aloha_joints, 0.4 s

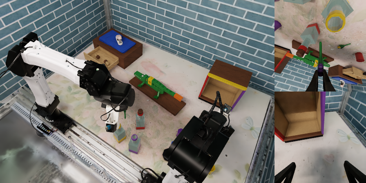R joints -6 90 22 41 2 1, 381 -352 82, 88 -13 -45, -15 -99 -1, 94. L joints -73 94 80 -63 -25 88, 166 -2 174, 47 -6 -88, -31 92 -23, 10. Camera -164 -296 817, 51 35 -78, 57 -82 0
[-1.274, 1.641, 1.397, -1.105, -0.444, 1.534, 0.11, -0.107, 1.570, 0.386, 0.711, 0.035, 0.024, 1.00]

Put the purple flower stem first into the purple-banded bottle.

[-1.646, 1.865, 1.633, -1.144, -0.963, 1.679, 0.05, -0.107, 1.570, 0.386, 0.711, 0.035, 0.024, 1.00]
